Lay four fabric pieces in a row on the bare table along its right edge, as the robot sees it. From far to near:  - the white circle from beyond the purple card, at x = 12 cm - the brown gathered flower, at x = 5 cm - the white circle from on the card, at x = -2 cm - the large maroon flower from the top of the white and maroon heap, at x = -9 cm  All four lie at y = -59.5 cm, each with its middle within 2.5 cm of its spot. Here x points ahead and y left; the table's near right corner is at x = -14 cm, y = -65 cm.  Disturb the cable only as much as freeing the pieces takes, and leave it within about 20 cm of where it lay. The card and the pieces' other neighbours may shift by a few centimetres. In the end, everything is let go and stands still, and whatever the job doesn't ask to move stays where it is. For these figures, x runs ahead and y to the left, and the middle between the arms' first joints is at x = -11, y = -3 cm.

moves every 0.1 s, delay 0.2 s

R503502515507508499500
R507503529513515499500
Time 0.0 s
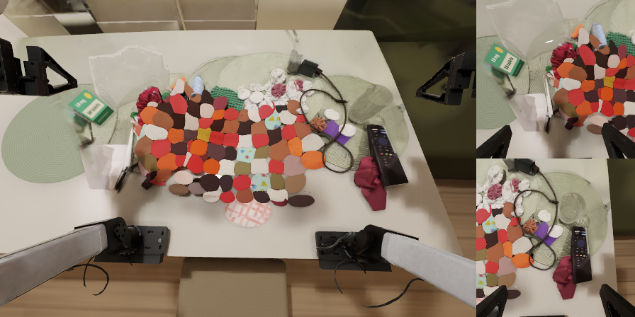C570 R593565304504589546600498494094 L414561312502586551600501494095

R504518543518525500489
R502527552522532500489
R498541555522536500486
R498547557522540500491
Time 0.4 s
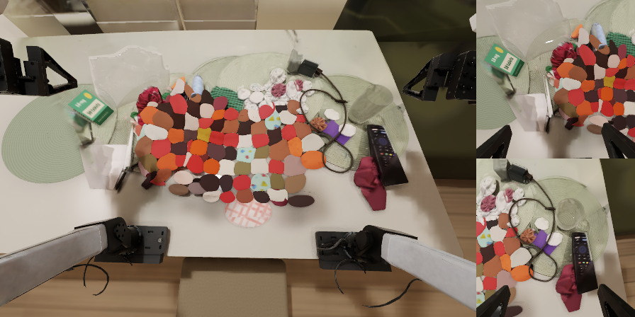C570 R592572311510586550598499482087 L414561312502586551600501494095

R499553556520542499491
R499560554518543498495
R499564548516544496500
R498564542515543494500
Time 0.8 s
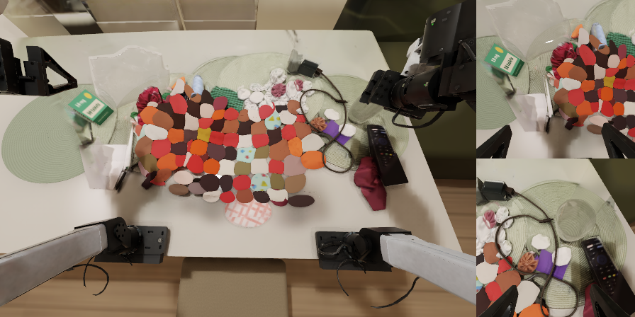C570 R587598326530581550587499450072 L414561312502586551600501494095

R499555537513539493500
R499547532511534492500
R500521530511524493500
R499504526511516494500
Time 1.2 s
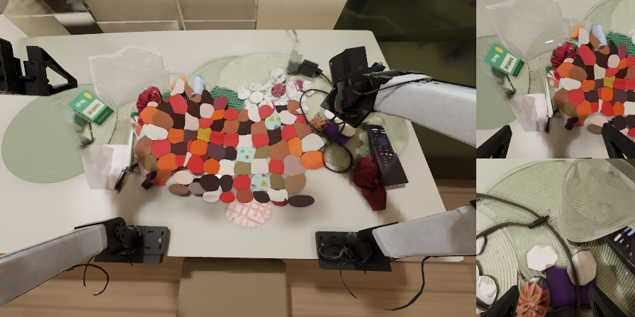C570 R584624336551578537565493424072 L414561312502586551600501494095

R502492515508510495500
R504491508506506496500
R505494502503504496500
R505497500501503496500
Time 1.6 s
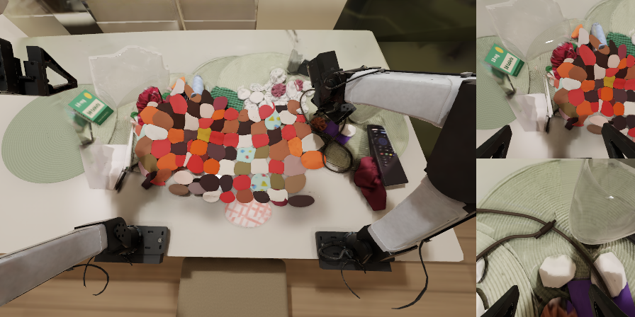C570 R582626343556574537556499417072 L414561312502586551600501494095

R505497499501503496500
R504497499500503496500
R504498499500502497500
R502499499
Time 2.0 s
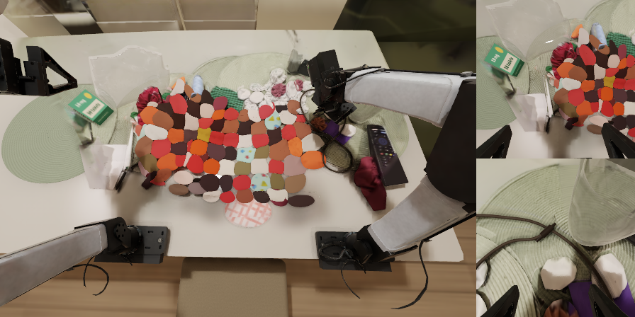C570 R583625343558573537555499416072 L414561312502586551600501494095

hold
hold
hold
hold
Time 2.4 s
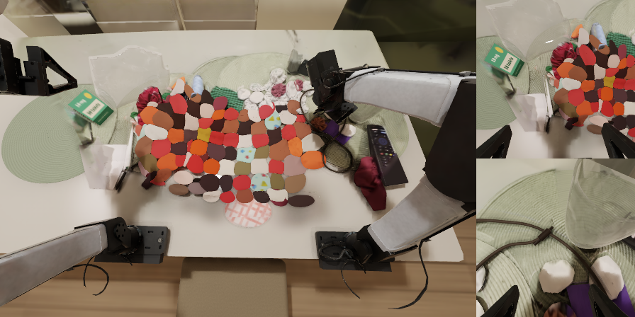C570 R584625343560571536554498416072 L414561312502586551600501494095

hold
R502505507504500499500
R504511514509499499500
R507521511509499498500
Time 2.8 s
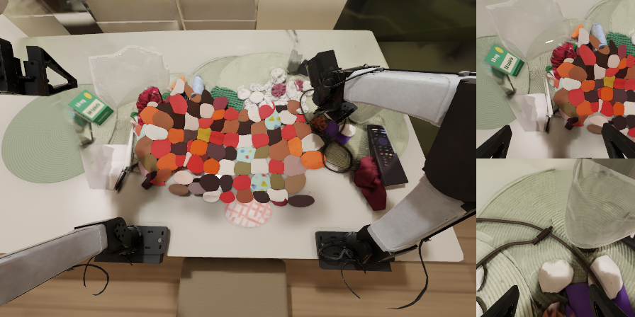C570 R584625343560571536554498416072 L414561312502586551600501494095

R511530504506500497500
R509528499502500497500
R508522498501500498500
R507515499
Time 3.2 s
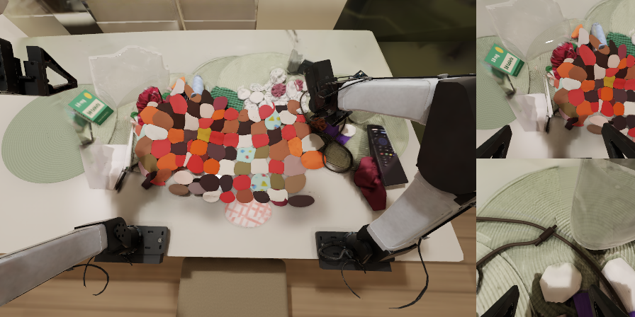C570 R584632344561568540554501416072 L414561312502586551600501494095

R506513500
R506514498500500499500
R506516496498500499500
R506512495
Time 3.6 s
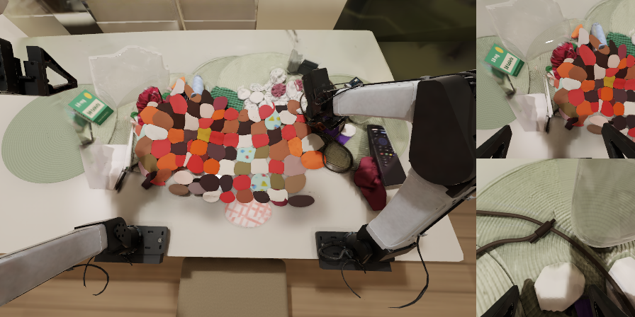C570 R585637344562567541554501416072 L414561312502586551600501494095

R505510495
R504509495
R504509495
R503509495498499501495
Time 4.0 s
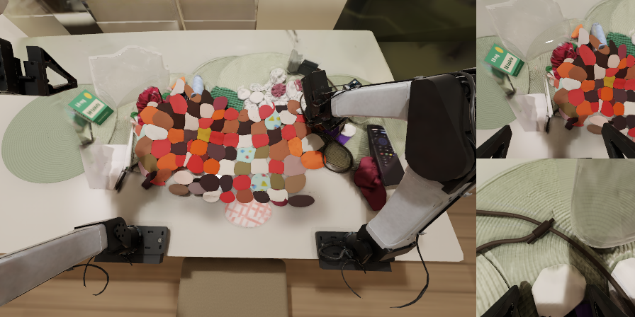C570 R586638344563566540554500416072 L414561312502586551600501494095

R504509495498499501495
R503508496498499501492
R502508495497499501492
R501507494496499501492
R500507494496499501492
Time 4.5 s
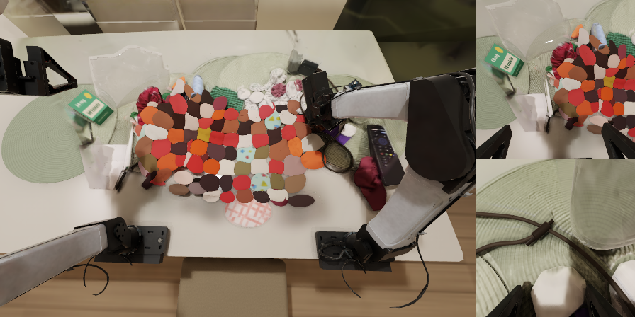C570 R587638344563565541554502416061 L414561312502586551600501494095

R499507495496500502492
R499507495497500502492
R499506495497500501492
R499506494497500501492
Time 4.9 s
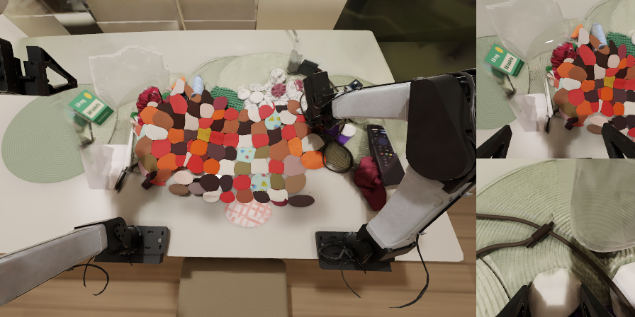C570 R587638345563565542554502416051 L414561312502586551600501494095

R499506494497500501495
R499506495497500501495
R500498490494500500506
R501491486492500500500
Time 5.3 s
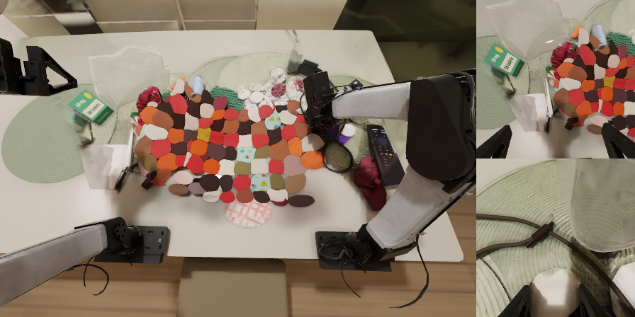C570 R587638345563565542554502416050 L414561312502586551600501494095

R498478485492500500500
R495465486493500499500
R489455498499500500500
R485445513508500500500
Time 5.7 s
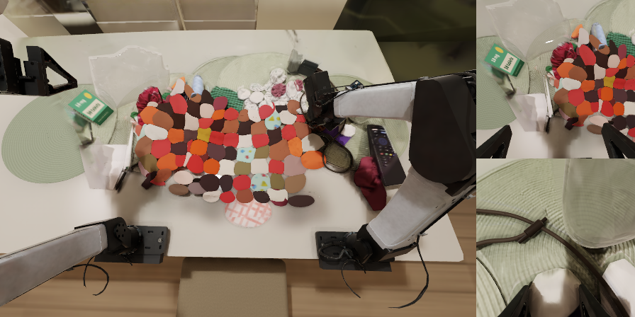C570 R587638341563569536554496416050 L414561312502586551600501494095

R486446522514500500500
R489450525517500500500
R494457524517501499500
R496461523516501499500
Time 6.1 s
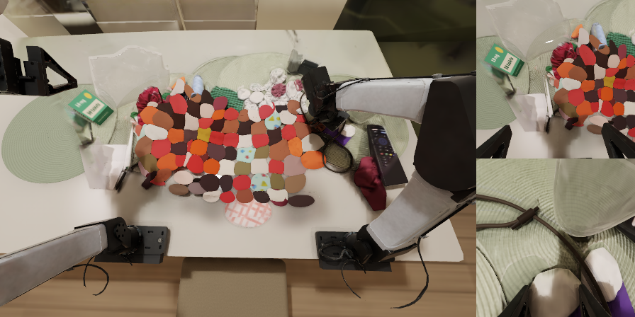C570 R584634337561573530555489417050 L414561312502586551600501494095

R495461524517501499500
R495461525517501499500
R496464523516501499500
R499473518512501498500
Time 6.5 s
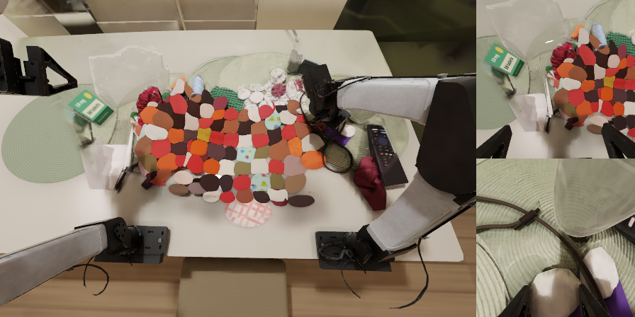C570 R584631338561573532555491417050 L414561312502586551600501494095

R501486510507501498500
R502497503502501498500
hold
R500502499
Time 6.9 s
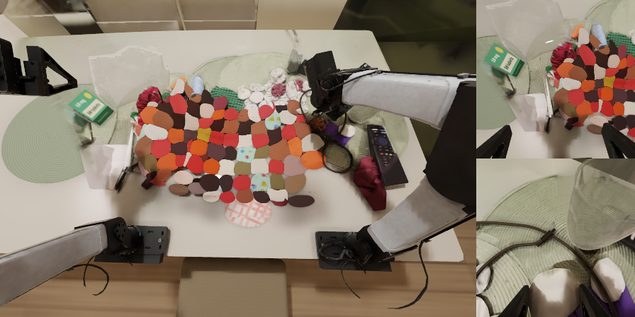C570 R583623343562568539554499416050 L414561312502586551600501494095

R500503499
R499503499
R500503499
R500503499
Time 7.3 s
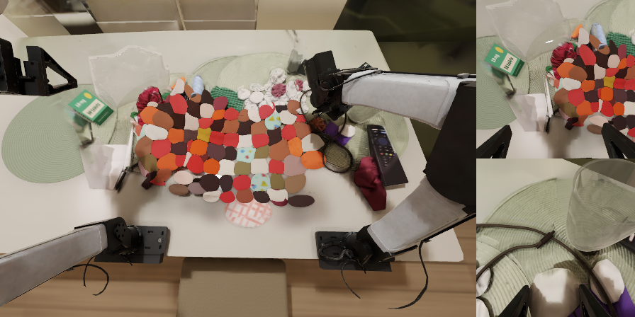C570 R583623343562568539554499416050 L414561312502586551600501494095

R500503499
R500503499
R500503499
R500503500
R505500489499502501500
R511498479499504502500
R523496458497508504500
R532491443497511505500
R542488432497514507500
R544490427496514508500
R544495426494514509500
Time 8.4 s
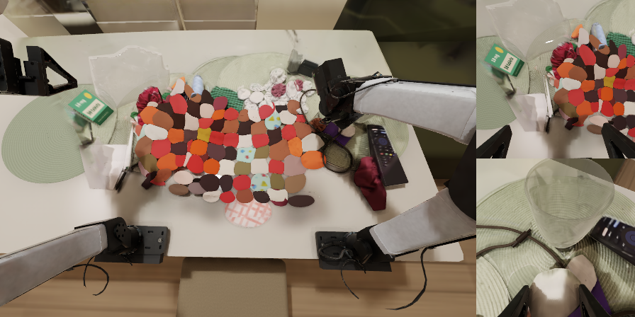C570 R590622332564569534547499412050 L414561312502586551600501494095

R543499427493513510500
R547503432492514511500
R550505436492514512500
R556509447493516513500
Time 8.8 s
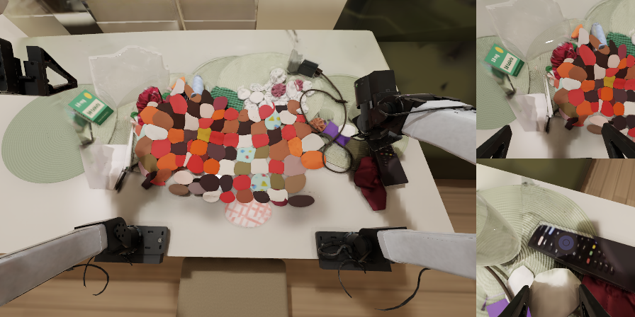C570 R606617310564574521531501405050 L414561312502586551600501494095

R560512455493517515500
R566515472497519515500
R570514488500519514500
R556525502504514509500
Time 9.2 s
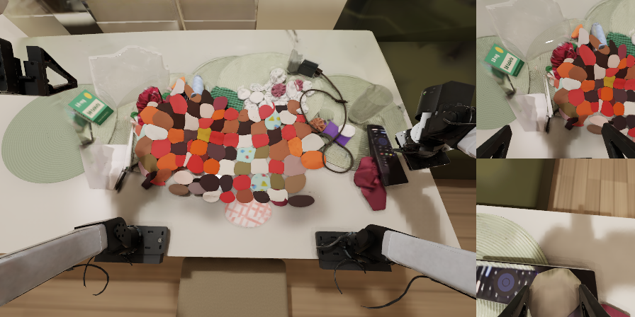C570 R631619290558582499501498400050 L414561312502586551600501494095

R541536508506508505500
R516539505504502504500
R504537503502499503500
R496529498501499504500
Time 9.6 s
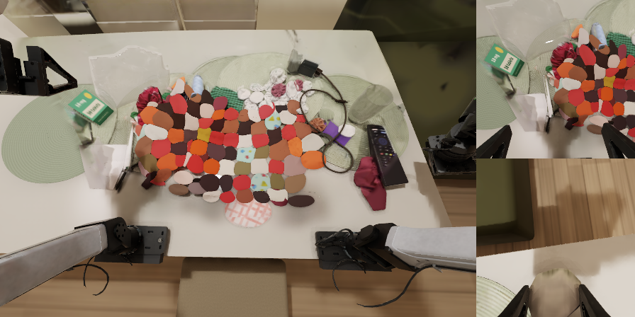C570 R647627289552585491485499401050 L414561312502586551600501494095

R494524495499499504500
R495517496499499504500
R496512497500499503500
R496509497500499503500
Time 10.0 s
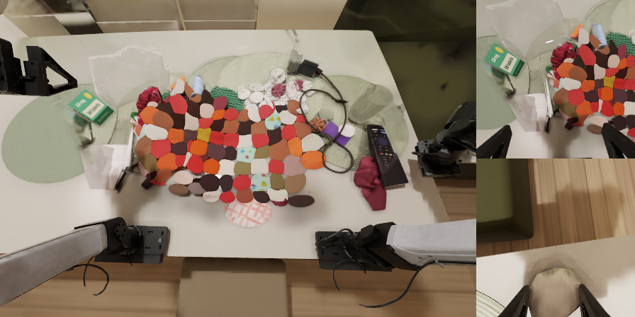C570 R647633288551586491485498401050 L414561312502586551600501494095

R496509497500499503500
R496508497500499503500
R496508497500499503500
R496507496499499503500
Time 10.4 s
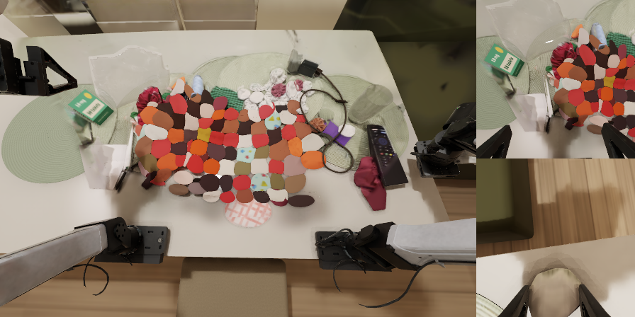C570 R647634288551586491485499401050 L414561312502586551600501494095

R498505498
R499503499
R499502499
hold
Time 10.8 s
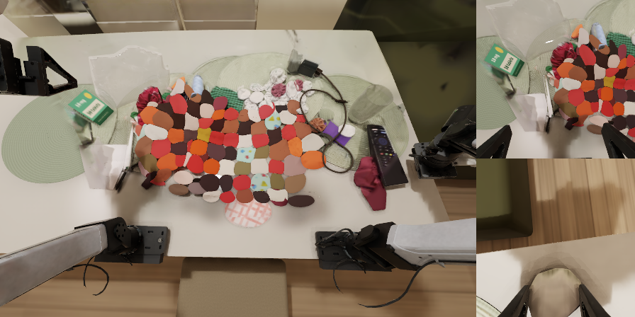C570 R646636288549587491486498401050 L414561312502586551600501494095

hold
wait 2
R500499500500500500516
R500499500500500500516
R500499500500500500510
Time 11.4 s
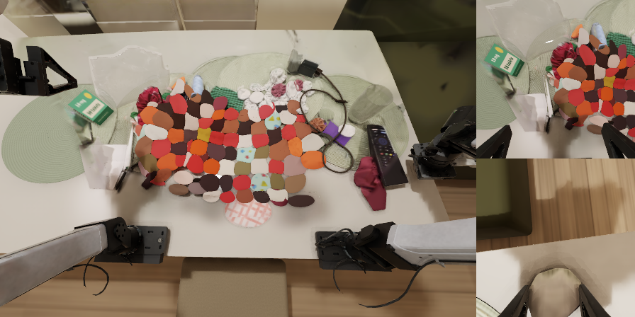C570 R646636287548587491486498401053 L414561312502586551600501494095

hold
hold
hold
R502493502
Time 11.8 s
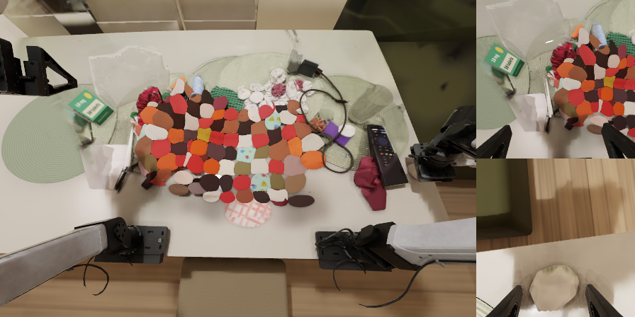C570 R646636287548587491486498401065 L414561312502586551600501494095

R504486503
R501470499499501501500
R498454496498502502500
R477445499497505501495
R458442503496507500495
R439457516497506498492
